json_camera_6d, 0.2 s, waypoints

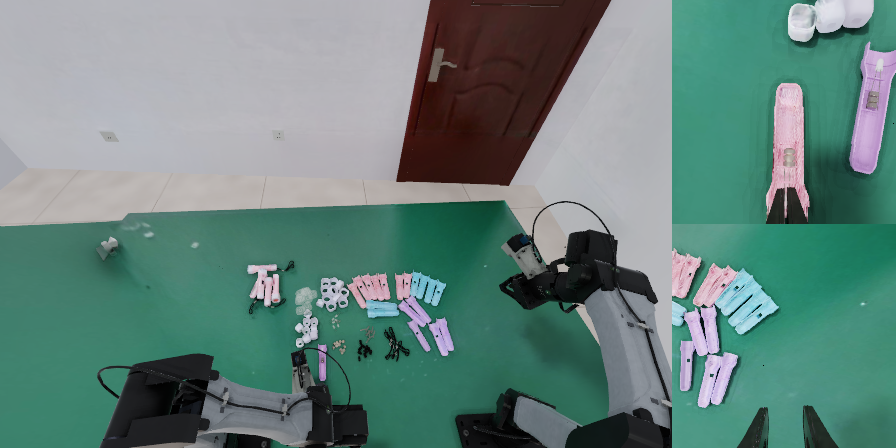R 405 145 696, -22 18 96, 92 -28 26, 23. L -74 400 701, -17 17 97, 96 -18 20, 3. Camera 807, 0 -68 -73
{"right": {"position": [0.405, 0.145, 0.696], "rotation": [-0.320, -0.941, 0.106, 0.922, -0.284, 0.263], "gripper": 0.023}, "left": {"position": [-0.074, 0.400, 0.701], "rotation": [-0.209, -0.968, 0.138, 0.963, -0.180, 0.199], "gripper": 0.003}}

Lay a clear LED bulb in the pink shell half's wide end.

{"right": {"position": [0.405, 0.146, 0.696], "rotation": [-0.321, -0.941, 0.107, 0.922, -0.284, 0.263], "gripper": 0.024}, "left": {"position": [-0.073, 0.399, 0.700], "rotation": [-0.214, -0.967, 0.138, 0.964, -0.185, 0.193], "gripper": 0.002}}
